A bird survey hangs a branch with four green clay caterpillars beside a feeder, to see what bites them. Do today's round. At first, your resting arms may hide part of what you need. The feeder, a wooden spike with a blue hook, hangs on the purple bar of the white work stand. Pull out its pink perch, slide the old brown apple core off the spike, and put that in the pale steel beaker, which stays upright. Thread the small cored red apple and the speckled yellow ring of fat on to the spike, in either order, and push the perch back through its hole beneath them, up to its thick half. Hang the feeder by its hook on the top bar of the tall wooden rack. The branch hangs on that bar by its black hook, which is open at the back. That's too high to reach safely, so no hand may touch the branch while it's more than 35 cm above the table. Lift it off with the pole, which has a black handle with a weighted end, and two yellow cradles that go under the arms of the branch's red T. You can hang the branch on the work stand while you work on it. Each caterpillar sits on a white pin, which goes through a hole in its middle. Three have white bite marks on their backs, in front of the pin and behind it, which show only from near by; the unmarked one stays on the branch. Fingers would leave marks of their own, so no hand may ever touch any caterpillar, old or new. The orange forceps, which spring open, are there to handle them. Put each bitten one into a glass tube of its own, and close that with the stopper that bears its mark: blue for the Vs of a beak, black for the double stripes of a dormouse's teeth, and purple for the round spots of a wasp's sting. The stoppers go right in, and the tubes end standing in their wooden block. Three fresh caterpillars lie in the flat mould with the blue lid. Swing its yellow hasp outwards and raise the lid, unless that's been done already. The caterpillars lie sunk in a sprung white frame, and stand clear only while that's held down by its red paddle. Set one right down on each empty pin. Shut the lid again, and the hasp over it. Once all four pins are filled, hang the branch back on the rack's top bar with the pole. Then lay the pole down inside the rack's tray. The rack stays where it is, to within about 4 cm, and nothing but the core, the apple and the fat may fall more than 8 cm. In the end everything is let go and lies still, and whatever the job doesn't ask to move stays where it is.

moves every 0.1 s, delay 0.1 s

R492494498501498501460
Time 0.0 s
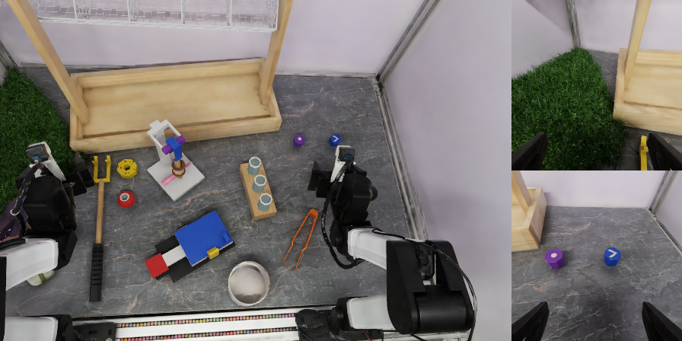C563 R577697356504542591600495498090 L405689346463532587592504538091

R484488497502496501460
R470475493504493502473
R456462491507489503493
R448458487508487504500
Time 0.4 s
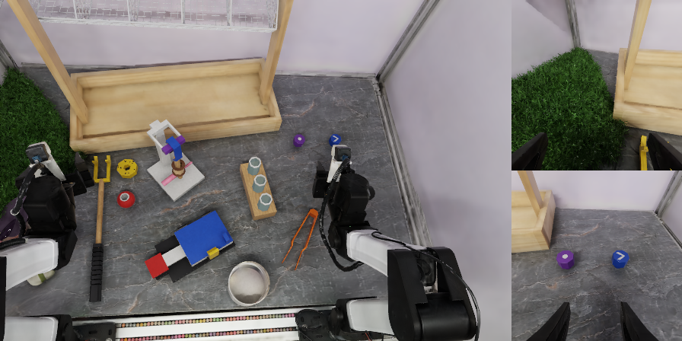C563 R568691355496539592600496506045 L405689346463532587592504538091

R446462486507487505500
R451473486505489505500
R457479488504491504500
R462479491504493504500
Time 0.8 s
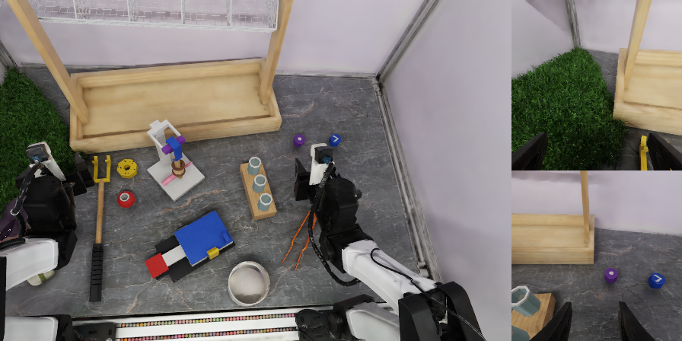C563 R552682350481532593598499521045 L405689346463532587592504538091

R477482495504496503500
R475479496506496504500
R471476496507495505500
R460472494509492506500
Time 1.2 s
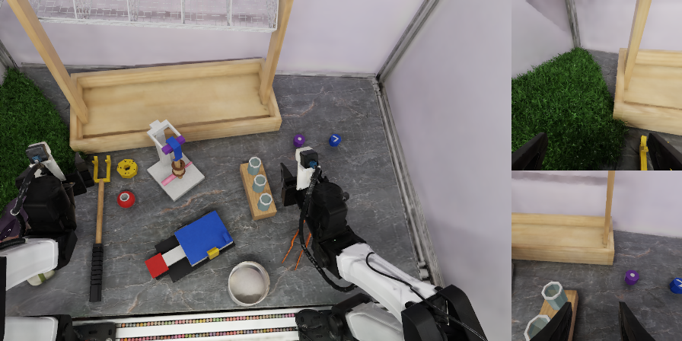C563 R541681346471532590595500530045 L405689346463532587592504538091

R471472498509495505500
R471472500510495506500
R467474499510494507500
R458476497510491507500
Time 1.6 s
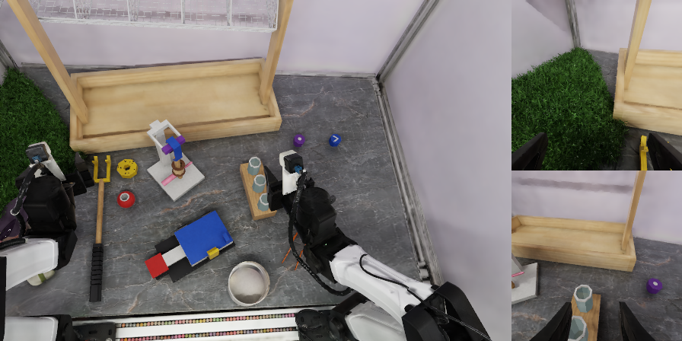C563 R531678343462527589592500539045 L405689346463532587592504538091

R469477499509494506500
R469476499510494507500
R466477498511494508500
R456479495512491508500
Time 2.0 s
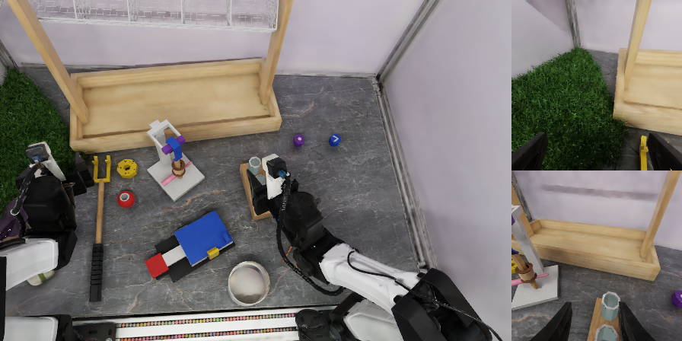C563 R522678341454524586588501547045 L405689346463532587592504538091

R468479498510494507500
R469478499511494508500
R466479498512493508500
R456486494512490508500
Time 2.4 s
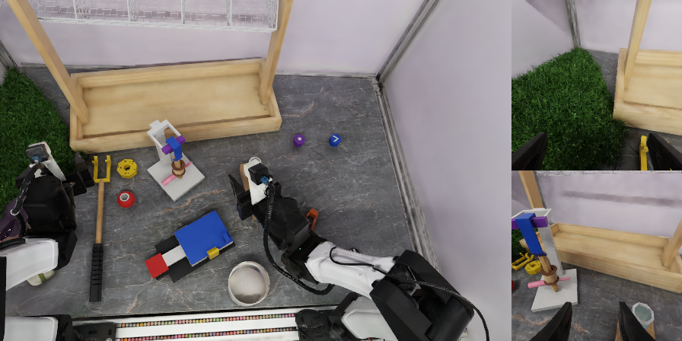C563 R509678338445518582583501556045 L405689346463532587592504538091

R466485495510492507500
R467484496511493508500
R465483497512492509500
R460489495511491508500
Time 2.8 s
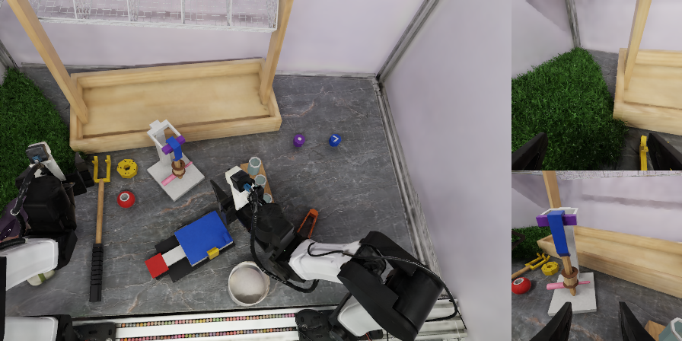C563 R500681336439514578579501562045 L405689346463532587592504538091

R471489495509493507500
R476483501509495507500
R478480506508496507500
R477483507507496506500
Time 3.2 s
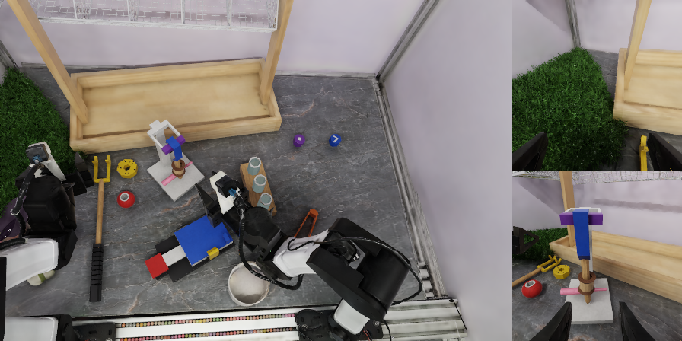C563 R492683335434509575575500566045 L405689346463532587592504538091

R480488504505496505500
R484490504504497504500
R487490505504498503500
R489490506504499503500
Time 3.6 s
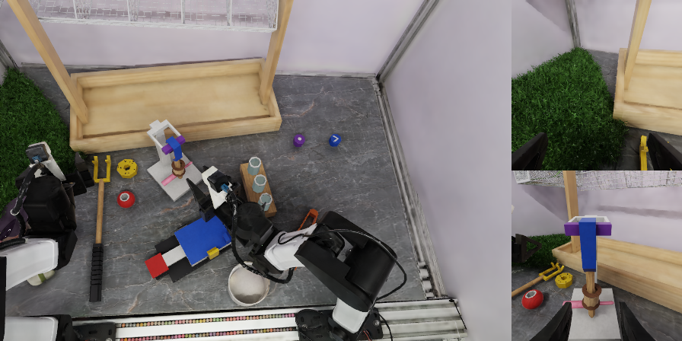C563 R487682338432505573573500568045 L405689346463532587592504538091

R490491507503499503500
R491492507503499502500
R492492508503499502500
R494493505
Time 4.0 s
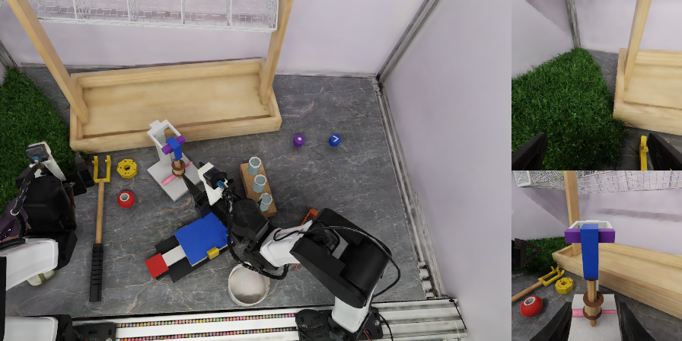C563 R484680340432503573573501568045 L405689346463532587592504538091

R495496503
R496497502
R497497502
R497496502
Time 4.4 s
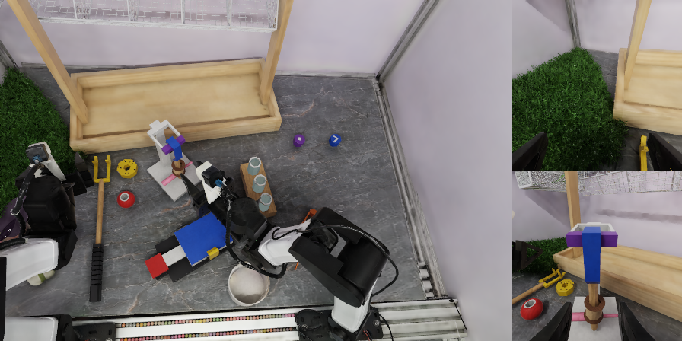C563 R484680340431503573573500569045 L405689346463532587592504538091

R497495502
R498495501
R499496501
R500497500
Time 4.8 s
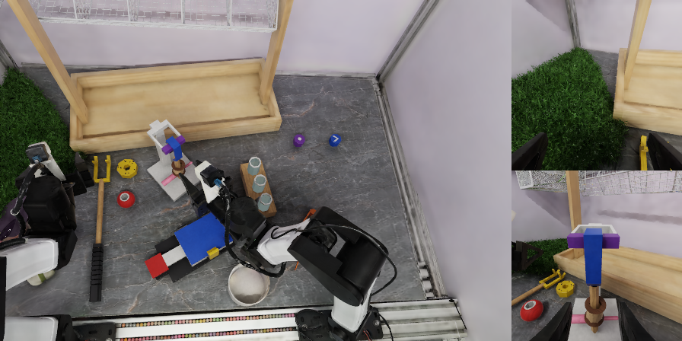C563 R483680340431502572572500569045 L405689346463532587592504538091

R499497500
R500498501
hold
hold
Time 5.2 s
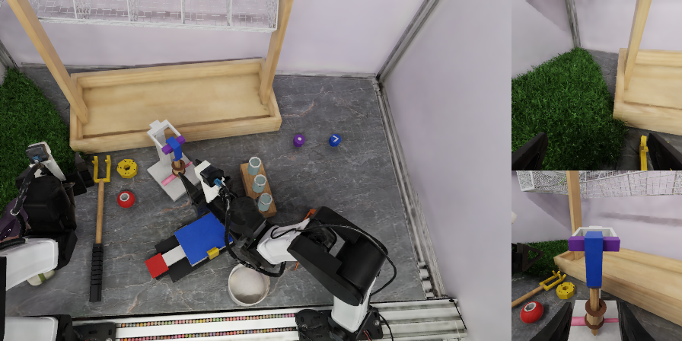C563 R483679340431501572572500569045 L405689346463532587592504538091

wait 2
R499500501499499499500
R497499502499498499500
R497499502
R498501501
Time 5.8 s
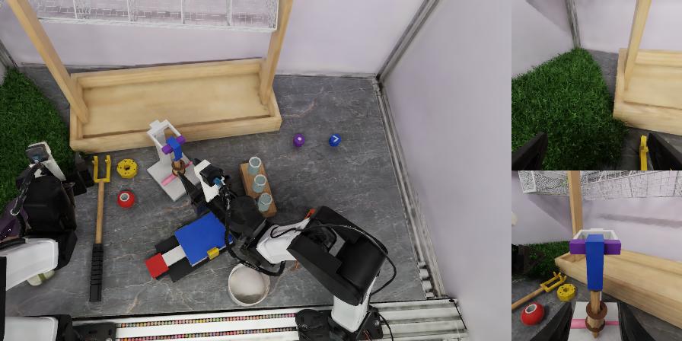C563 R482678341430500571571500570045 L405689346463532587592504538091

R496504504
R493505508498499498500
R490505513
R490508513497500497500
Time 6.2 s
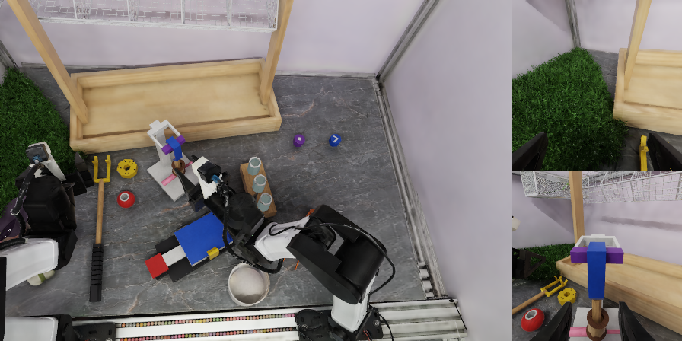C563 R480677342429498571571500571045 L405689346463532587592504538091

R492509510497500497500
R493510507497500497500
R494510507497500497500
R494509507497500497500
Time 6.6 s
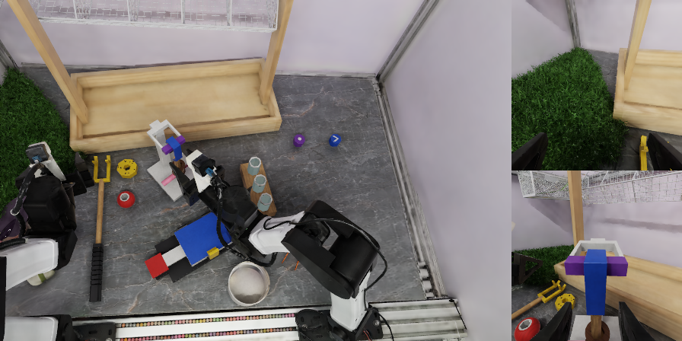C563 R477677345429498571571500571045 L405689346463532587592504538091

R495508507497500497500
R495507507498500497500
R496508507498500497500
R497509505497500497500
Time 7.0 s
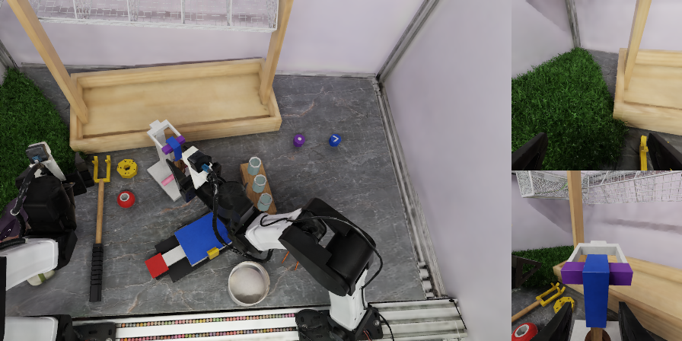C563 R475676347429498571571500571045 L405689346463532587592504538091

R499509503497500497500
R500509501497500498500
R500508501497500498500
R500508501498501498500
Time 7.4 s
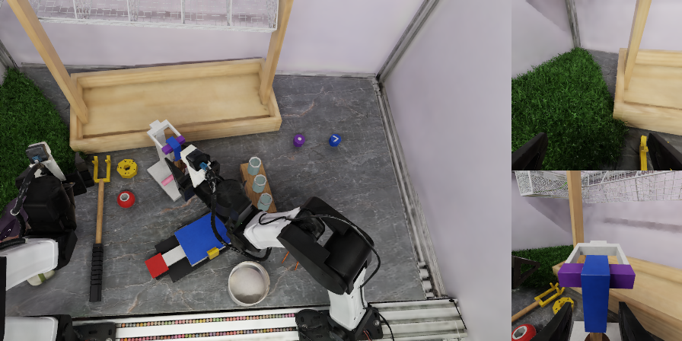C563 R475677348429499571571500571045 L405689346463532587592504538091

R500507501498501498500
R500507501498501498460
R500505501498500499460
R500502501499500499477
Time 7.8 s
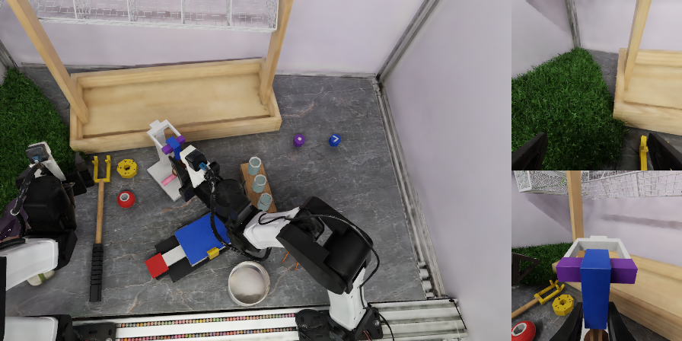C563 R475678348429501571571500571020 L405689346463532587592504538091

R500502500499500499484
R501502500499500499484
R501502500499500500484
R501502500
R501502500
hold
hold
R501502500
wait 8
R501497500499500498490
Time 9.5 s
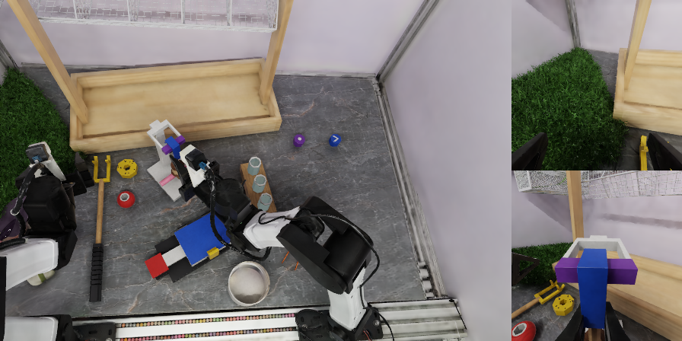C563 R475678348429501570570500571017 L405689346463532587592504538091

R501493499498500497490
R501486499499500498490
R500479499
R500475500502500501490
R499472500503500502490
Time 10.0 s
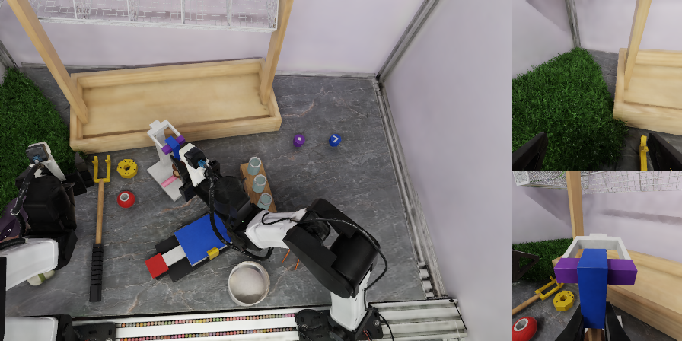C563 R475678348429506570570500571017 L405689346463532587592504538091

R499470499504500504490
R500468498505500504490
R504467492506500505490 L508495498499504501460
R508467486506500506490 L517491495498507502460
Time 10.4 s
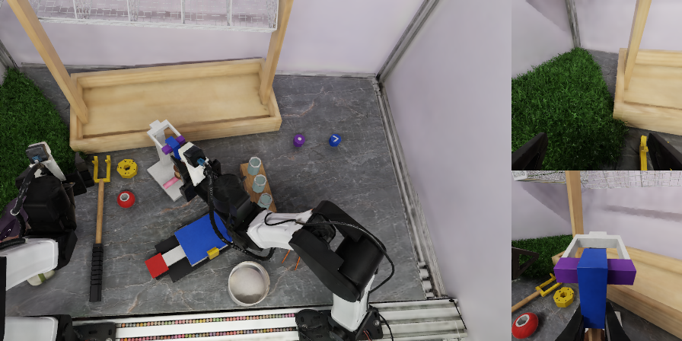C563 R476678347429509570570500571017 L405689346463532587592504538081

R511468482507500506490 L527484491497512503461
R512470482507500506490 L536482487495516505481
R510471486507501506490 L534489486493515505491
R512471483507501507490 L535494484490516506500
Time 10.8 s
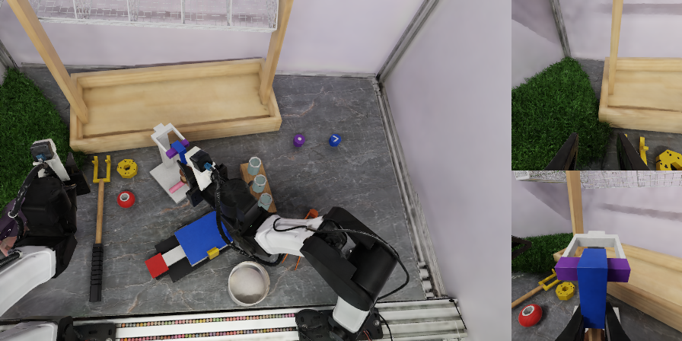C563 R480677344430511570571500571017 L414679344473528592596506527033

R514469479507500507490 L535497483488517507500
R514469478508500507490 L532495485489516506500
R519465480505501508490 L534489486490518507500
R525463483502503508490 L536488486490520507500
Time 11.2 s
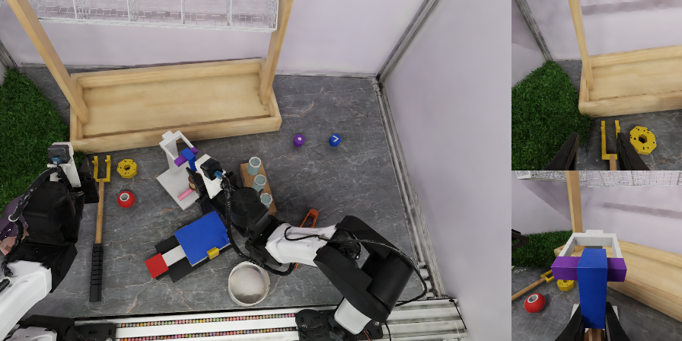C563 R486677339430512571571500570017 L424675340486534593599512510033

R522464486501503508490 L530492488491517506500
R523464497495505506490 L532491486491519507500
R523468508488506504490 L535492484490521508500
R518475510489506503490 L528493487493517506500
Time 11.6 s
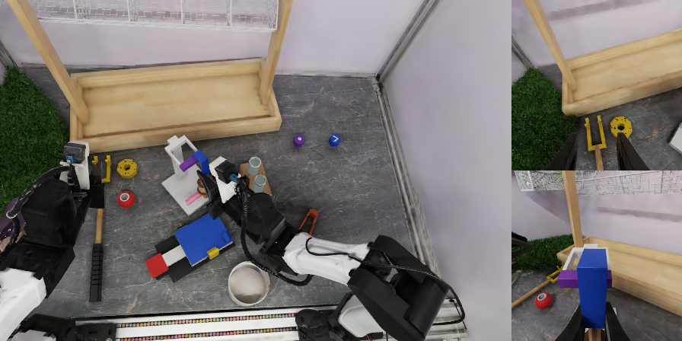C563 R493671336432513572573505568017 L432672337499539592598517494033

R517472510488506504490 L529489486493518506500
R516477508484506503490 L530490485492520507500
R519478507481507502490 L537485483492524508500
R520474508480508503490 L539482482493526508500
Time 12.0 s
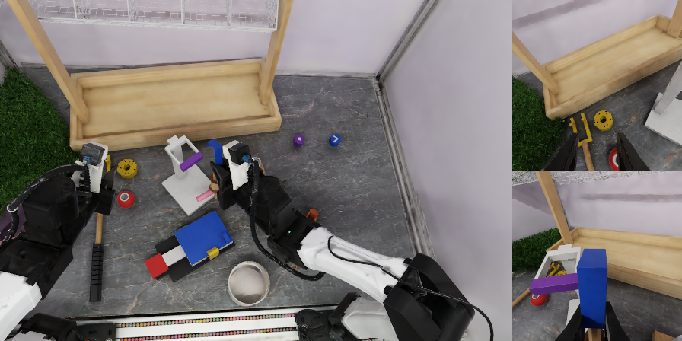C563 R500668340439527575579515559017 L442668334513545588594521475033

R518479504479508503490 L538486480492526508500
R516486501478508502490 L537489479491527508500
R515490498477508502490 L535492479490527509500
R515489497477508502490 L534495479490527509500
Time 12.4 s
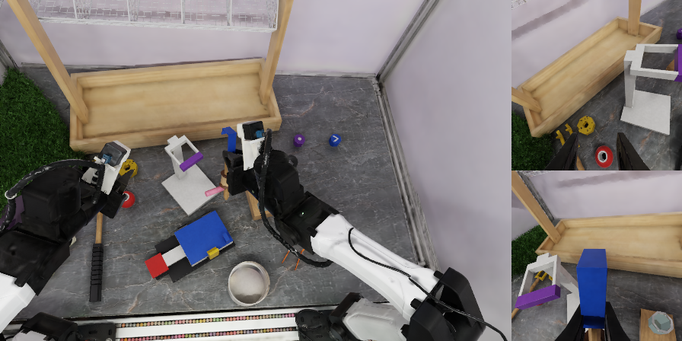C563 R506664343447544573585527545017 L453661331531551580584525452033

R513490496478509503490 L533497478490528509500
R512494496478509502490 L532497477490528509500
R509501494476508501490 L530497478490528508500
R508505493476508501490 L530496477491528508500
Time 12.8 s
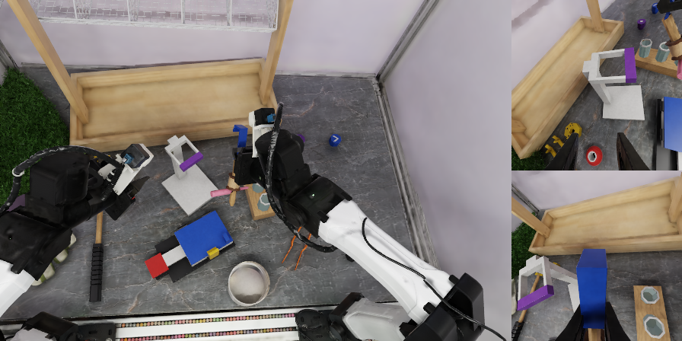C563 R511663343455561565589535529017 L463658328545560566567526431033

R506505491476509501490 L527498477491528508500
R505505489477509502490 L526499476491528508500
R503505488477509502490 L524499477490528508500
R503507488477509502490 L523500476490528508500
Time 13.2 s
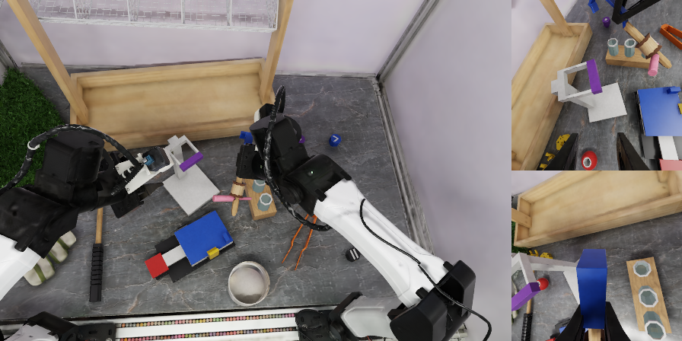C563 R514667340463579549592539507017 L472656324555569547543525413033

R501508486477509502490 L521501476490529508500
R499510485477509502490 L519503475490529507500
R497511483477509502490 L517504474490529507500
R496512482477509502490 L516504474489529507500
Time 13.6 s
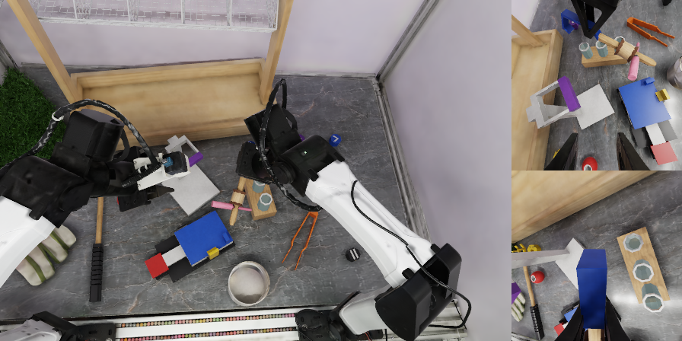C563 R516672336469590531592536488017 L479655322559576527517521404033

R492515479477509502490 L514505473489529507500
R489517476477508502490 L512506474489529507500
R486520474478508502490 L507509473488529507500
R484521473478508502490 L505510473488528507500
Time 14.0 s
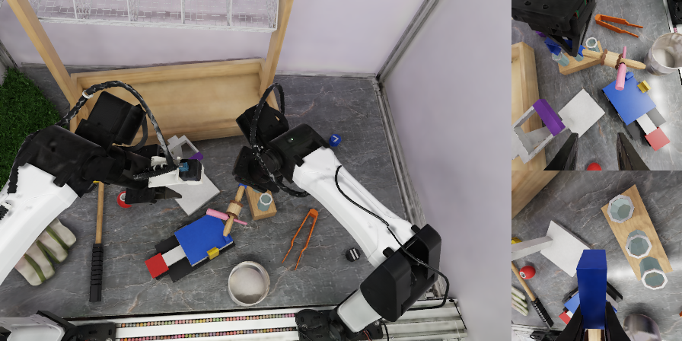C563 R516679330473596511591529469017 L484657319557582507490515402033

R484517477482507502490 L503513473488528507500
R483512480486505502490 L503515472487527507500
R486504487492502503490 L505518473489521505500
R488498493497500503490 L507519475490514503500
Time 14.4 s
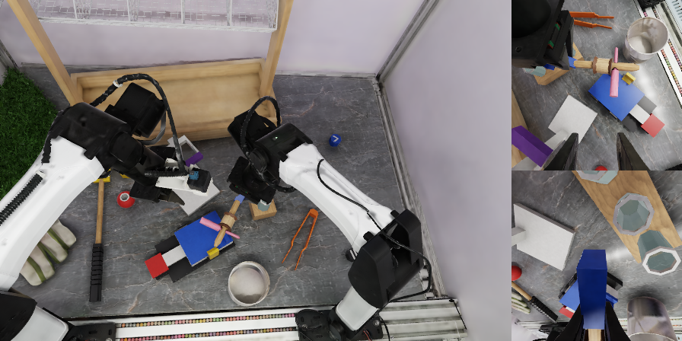C563 R513686324474597496588521457017 L486662316550586489466507406033

R491496496 L507518477491509501500
R491496498 L506517480492506501500
R492496498501498502490 L505513486493503500500
R492496498501498502490 L505511488494502499500
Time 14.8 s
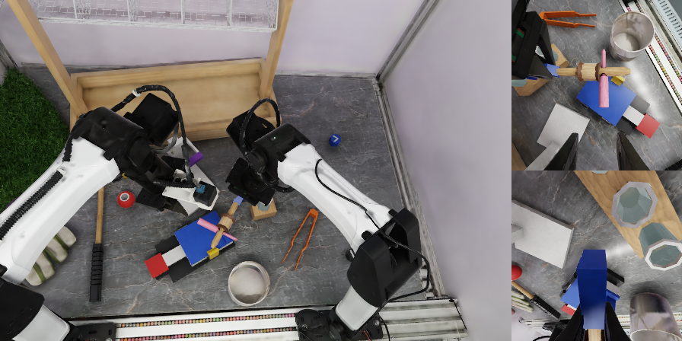C563 R513685324474596495587522456017 L488666312548586483460504409033

R493496498 L505509489494501499500
R495496500 L506510488494501499500
R497496502 L507508488494501499500
R498497502 L506508488494501499500
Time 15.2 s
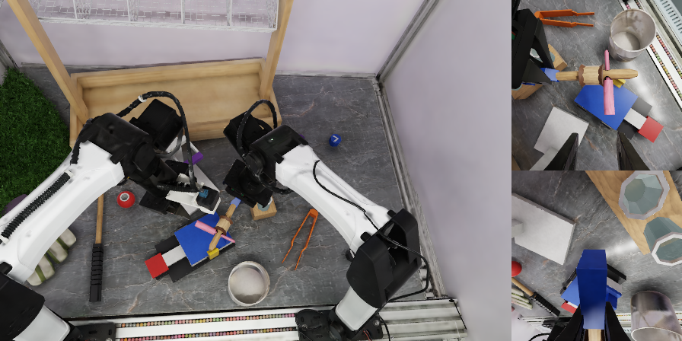C563 R511685323473596495588523457017 L490669312548586483459505409033

R499498502 L506508488494500499500
L504506489494500500500
L503503489494500500500
L501500490494500500500
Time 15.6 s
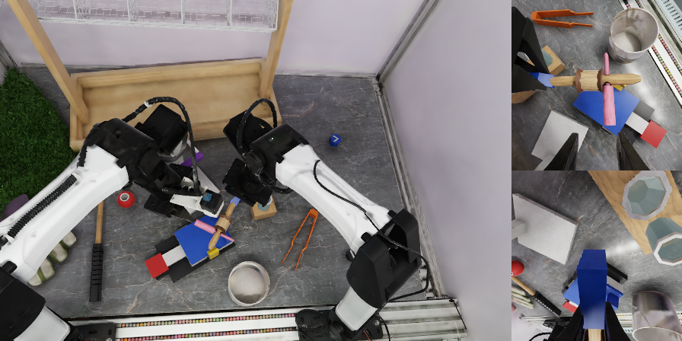C563 R511685323472596495587523457017 L491671312548586482458505409033

L500501490494500500500
L500501490494500500500
L500501490494500500500
L499501491495500500500
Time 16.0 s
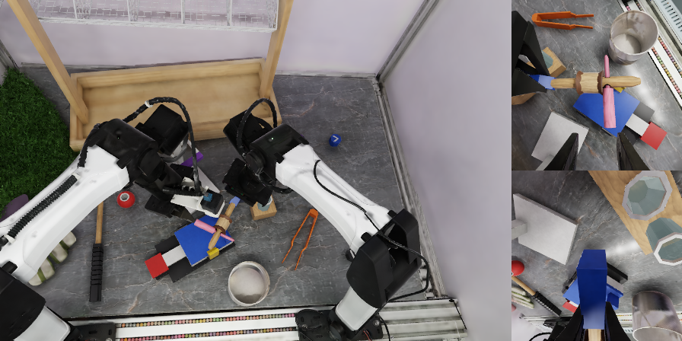C563 R511684323472596495587523457017 L491671311549585481458504409033

L499502493496500501500
L498501496
L499501498
hold
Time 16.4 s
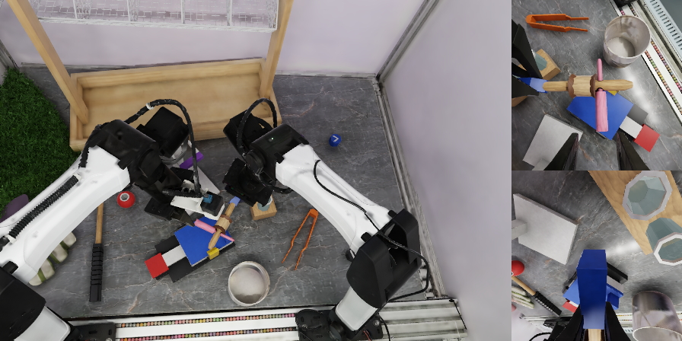C563 R511684323472596495587523457017 L491671309548585478458501409033

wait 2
L500502500500501500500
L500504498500502499500
L500504499
L501503499
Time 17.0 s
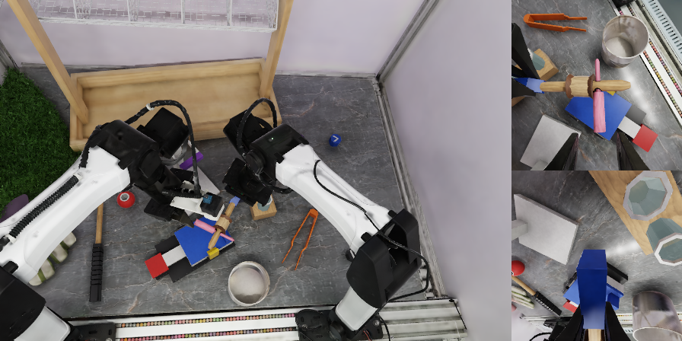C563 R511684323472596495587523457017 L491672308548585477458499409033

L505504502503501498500
L509508503503500498500
L511511502503500498500
L511509502503500498500
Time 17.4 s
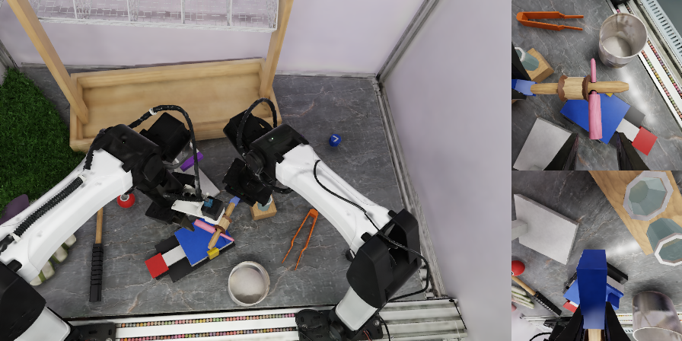C563 R511684323472596495587523457017 L492674307548585476457498410033

L508506503503500498500
L507505504503500498500
L507505504503499498500
L506506503503499499500
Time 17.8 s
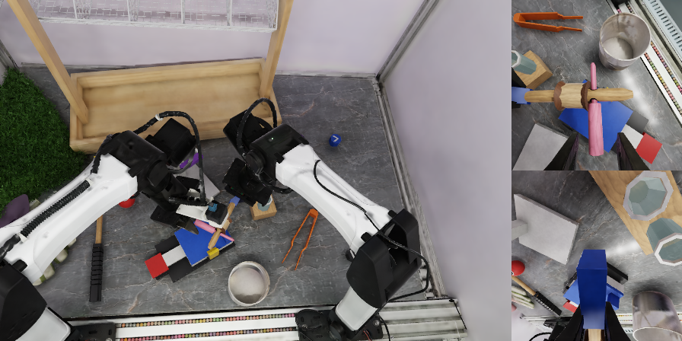C563 R511684323472596495587523457017 L493677307548584476457499410033

L506506502
L505505502502500499500
L504504503
L503502504
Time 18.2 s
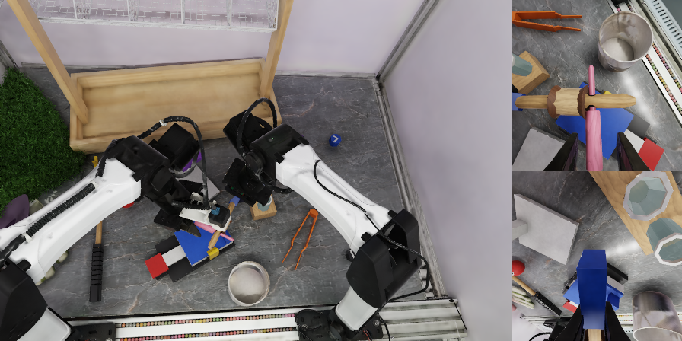C563 R511684323472596495587523457017 L495679306548584476457498410033

L503501504
L503500504
L503500504
L502500503
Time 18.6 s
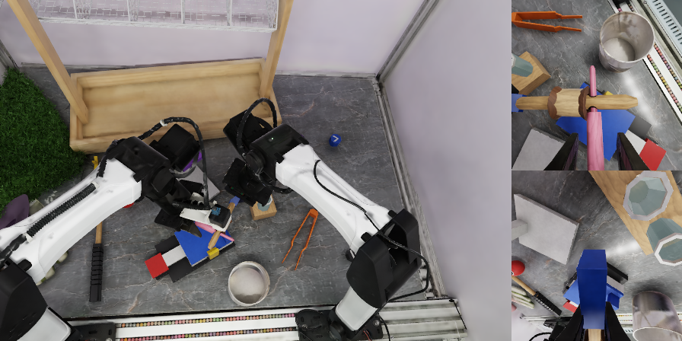C563 R511684323472596495587523457017 L495679306548584476457499410033

L501500502
L500501501501500500467
L500501501501500500467
L499501500500500501487
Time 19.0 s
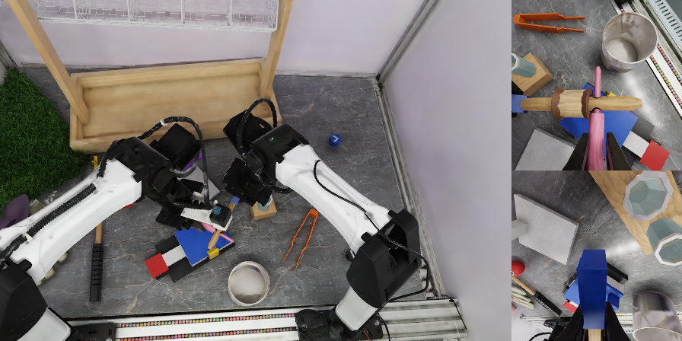C563 R511684323472596496587523457017 L496679306549584477457500410013

L499500501500500501488
L499500501500500501488
L499500501500500501488
hold
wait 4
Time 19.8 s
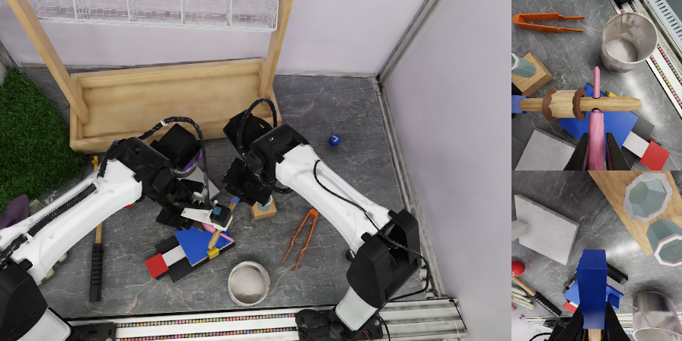C563 R511684324472596496587523457017 L496679306549584477457500410013

hold
hold
L493499503
L488498505501501500490
L483497506
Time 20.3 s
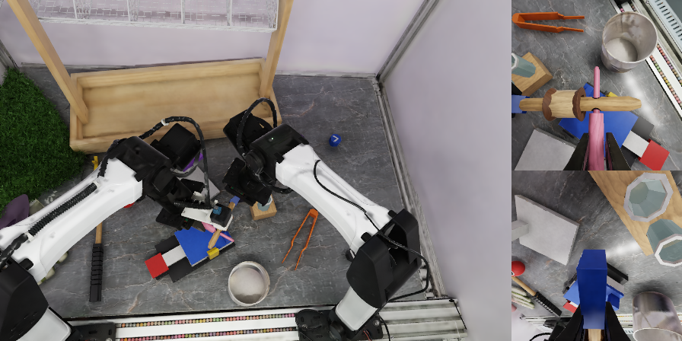C563 R511684324472596496587524457017 L495679307549584477457500410013

L479496507
R501500498 L475495508
R501501497 L472494508
R501501497 L471493510
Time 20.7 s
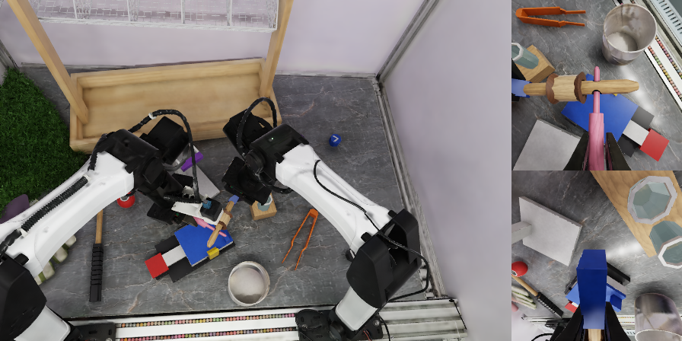C563 R511684324471596497587525457017 L490678309549584477457500410013

R501501497 L471493512501500501490
R501501498 L473491510501497500490
L476490508500495499490
L480484503500489497490
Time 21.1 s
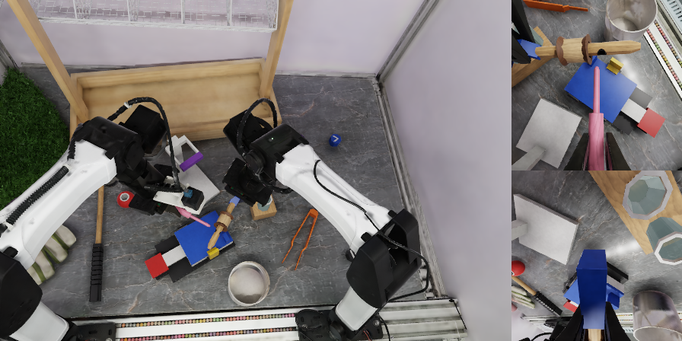C563 R511684323472596495587523457017 L480677314549585479461500408013

L483479499500484494490
L484478496501480492490
L485481496501477491490
L488489499501476489490
